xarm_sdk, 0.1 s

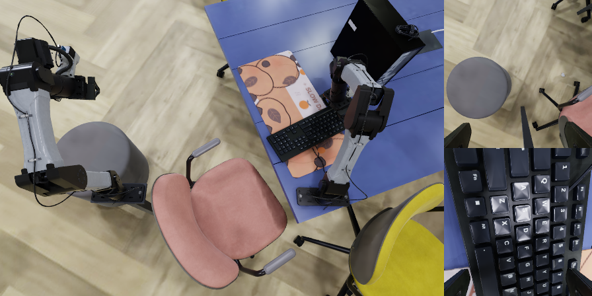R 366 -489 39, -16 -28 -95, -87 -41 27, 92. L 271 445 303, 47 0 -88, -1 -100 0, 92. Camera -182 -13 978, 36 1 -93, 2 -100 0
right.set_servo_cartesian([366.2, -489.1, 38.5, 163.9, -10.3, -62.0])
right.set_gripper_position(850)
left.set_servo_cartesian([271.4, 445.0, 303.3, -179.7, -28.3, -0.5])
left.set_gripper_position(850)

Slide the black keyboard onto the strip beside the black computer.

right.set_servo_cartesian([343.2, -502.6, 42.5, 162.5, -9.7, -64.8])
left.set_servo_cartesian([271.4, 445.0, 303.4, -179.7, -28.4, -0.6])
